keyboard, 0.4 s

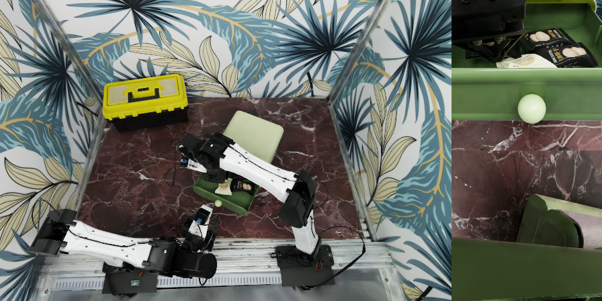R -18 777 375, 8 95 29, 16 -30 94, 41. L -42 773 214, 40 34 85, 91 1 -42, 44. Camera 962, 1 86 51, 100 -1 0

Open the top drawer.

R> x2 L> d2 f1 s1
